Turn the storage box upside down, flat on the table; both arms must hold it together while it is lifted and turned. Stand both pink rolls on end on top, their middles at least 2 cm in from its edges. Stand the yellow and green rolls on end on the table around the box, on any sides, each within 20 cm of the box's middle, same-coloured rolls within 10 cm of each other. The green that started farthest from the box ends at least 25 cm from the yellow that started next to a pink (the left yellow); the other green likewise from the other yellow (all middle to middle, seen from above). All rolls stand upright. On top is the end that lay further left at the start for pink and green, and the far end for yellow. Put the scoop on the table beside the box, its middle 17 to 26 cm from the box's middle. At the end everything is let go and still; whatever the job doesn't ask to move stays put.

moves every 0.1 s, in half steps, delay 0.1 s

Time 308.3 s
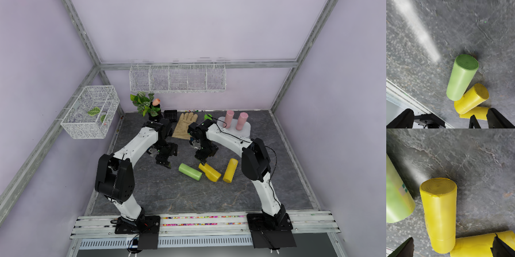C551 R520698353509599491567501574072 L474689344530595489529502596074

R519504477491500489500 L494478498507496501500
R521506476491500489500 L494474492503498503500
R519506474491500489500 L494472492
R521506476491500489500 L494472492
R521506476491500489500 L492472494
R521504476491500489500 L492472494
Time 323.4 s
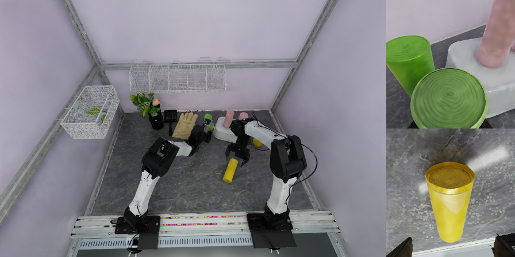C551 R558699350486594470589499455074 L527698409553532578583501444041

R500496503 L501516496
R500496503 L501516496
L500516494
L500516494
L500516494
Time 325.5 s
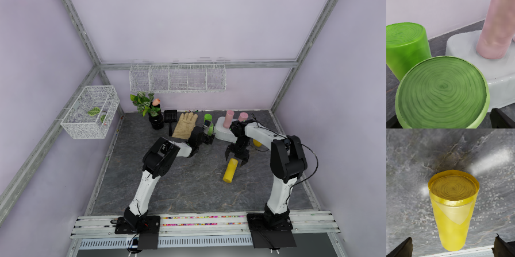C551 R557705350485595473589501454074 L527702408553535577582501443082

R482596487 L500470506
R488576487496500499500 L498456499507500495500
R495560485494500498500 L494442492509500492500
R496544486493500499460 L481424473511500493500
R496536483493498499460 L470394458515498489500
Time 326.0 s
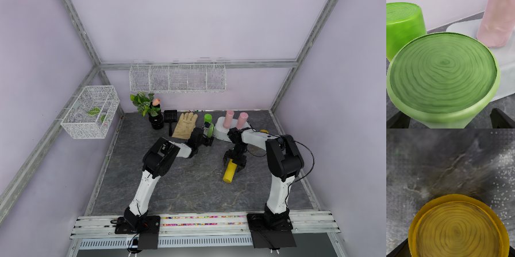C551 R556715350485596475589502454055 L525707404552541575582500442082

R497532482491498498460 L434372454508488494500
R497532482491498498460 L403366457498478499500
R500504482491498498460 L376390479481462507491
R503476481491498498460 L354426499466448516491
R504446474488498495490 L344488520455440519475
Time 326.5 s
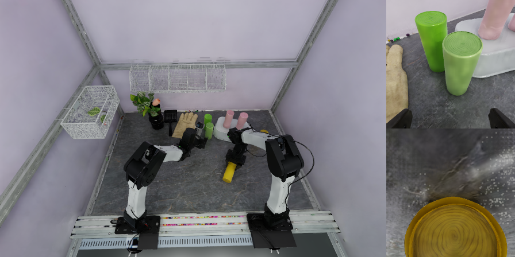C551 R556714349485595474589501454043 L508692396543548576587499451073

R506416471487500497490 L345532525449438523480
R527406486507492495490 L348538534453438518478
R552408497525486492490 L350534541459440515489
R557426525552480492490 L355528550465442510494
R557442554575476493490 L360520554471444509500
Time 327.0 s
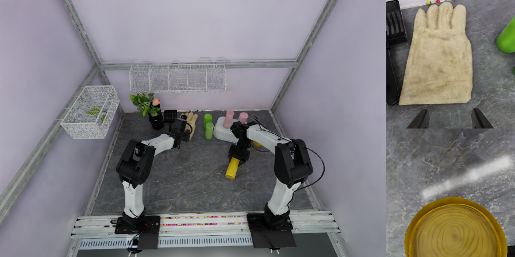C551 R560697351486598486590507457043 L481701404510573568599501484043

R553460555578474488490 L378508554482454506500
R549464560580474486490 L395498552492462504500
R552460565581480482490 L426484550503474500500
R555456571583484479490 L452472554513482498500
R557452575586488476490 L473472540514490496500
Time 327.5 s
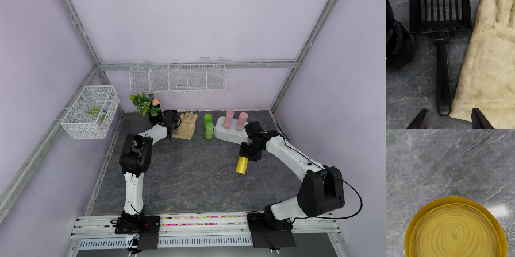C551 R572687356493594534596516476043 L462706414496579561600502505043

R558448580587492474490 L487476528513492498500
R558444586588498470490 L496468517511496499500
R557438593591502470490 L501462511508496499500
R556432598594506467490 L501462511508496499500
R556424600598510468490 L501462511508496499500
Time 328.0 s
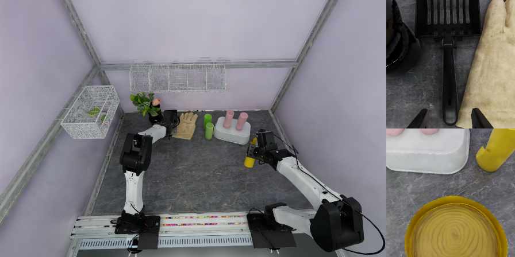C551 R583684363504574567598510484043 L461707415495579562600502505043

R557430606597516467490 L498462512508496499500
R556432610598520468490 L497462510508496499500
R551448619585520475490 L497462510508496499500
R547460621574520481490 L498462512508496499500
R530496588555514491490 L498462512508496499500
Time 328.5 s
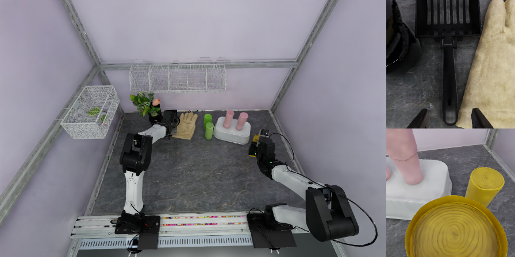C551 R592689380521544587597498477043 L461707415495579562600502505043

R508526549538504498490 L498462512508496499500
R494522519530500502490 L498462512508496499500
R494514510527500502490 L498462512508496499500
R495512509521500503490 L497464510508496499500
R497524503514500502490 L497466510508496499500
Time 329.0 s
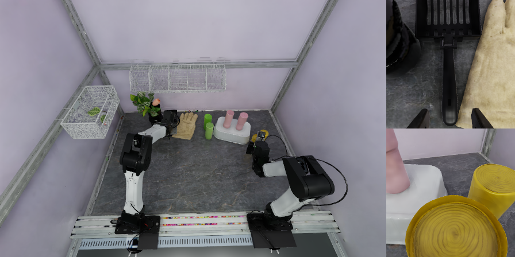C551 R593696385523534591597500476043 L461706415495578562600501506043

R498526499506500500490 L496468507508496499500
R495526496 L496470507507496501500
R496526492 L496470507507496501500
R498526490 L496470507507498501500
R498526490 L496470507506498500500
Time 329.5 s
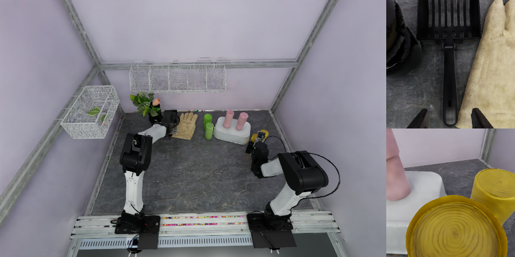C551 R593696386523531592597500476043 L461706415495578562600501506043

R498528490 L498470506506498500500
R498528490 L499472507506498500500
R498526490 L500474506506498500500
R498528490494498500490 L498474506506498500500
R498526490494498500490 L498474506506498500500
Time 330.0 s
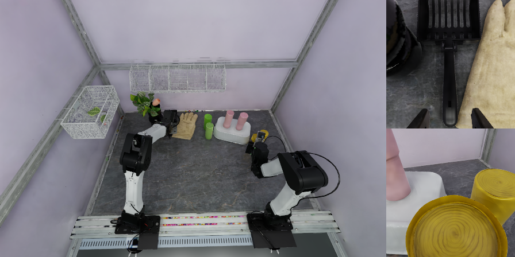C551 R593696386523531592597501475043 L461705415495578562600501507043

R498526490494498500490 L498474506506498500500
R495528490493498499490 L499474504506498500500
R495526490493498499490 L499474504506498500500
R495528490494498500490 L499474504506498500500
R495528490494498500490 L499474504506498500500
R495528490494498500490 L499474504506498500500
R495528490493498499490 L498476506506498500500
R495526490493498499490 L499480504
R498528490493498499490 L499490502
R498528490494498500490
R496526492494498500490
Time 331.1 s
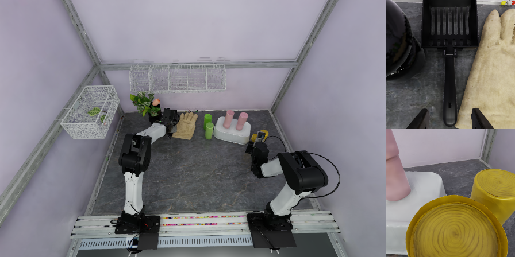C551 R593696386523531592597501475043 L461702416495576564600501507043

R495526490494498500490
R495528490493498499490
R495526490493498499490
R495526490494498500490
R495528490494498500490
R495526490494498500490
R495528490493498499490 L499514517504502498500
R498528490493498499490 L497526537507504498500
R498526490493498499490 L498554551508504496500
R496526492494498500490 L496588560505506497500
R495528490494498500490 L494610550500504500500
R495528490494498500490 L496612536
